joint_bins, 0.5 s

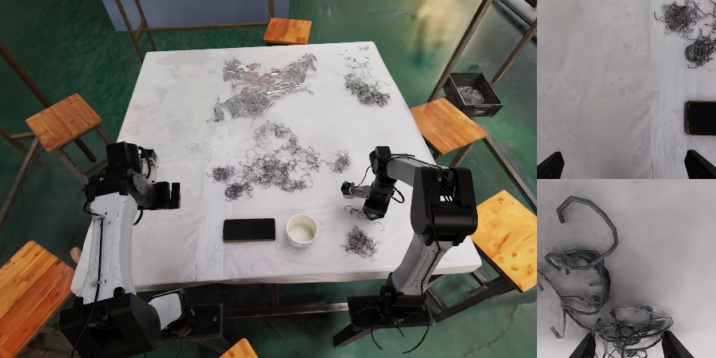R joints -5 106 63 -49 4 -65, 303 -313 13, -4 -6 -100, 87 -49 0, 52. L joints 11 69 68 -64 5 10, 272 322 207, 43 0 -90, 1 -100 0, 94. Camera -139 37 868, 57 -1 -82, -5 -100 -2

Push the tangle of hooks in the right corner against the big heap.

155 149 161 116 127 172 140 128 128 128 128 128 128 255
